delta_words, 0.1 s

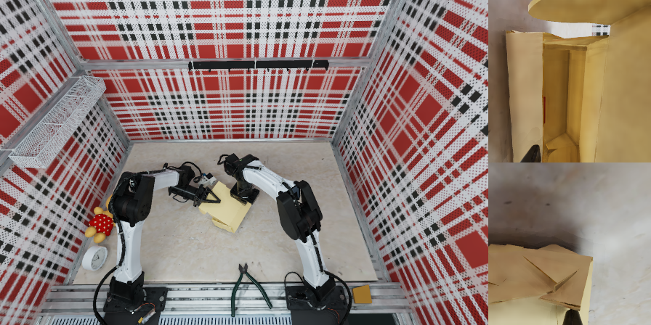R -2 803 449, 0 100 -1, 87 0 -50, 0. L -123 809 453, 93 27 -26, 25 -96 -11, 44. Camera 875, -1 77 64, 100 1 0

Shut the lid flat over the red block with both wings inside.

R right 0 tipaway 0 L left 1 up 14 near 2 tipaway 1 tipright 2 open 1
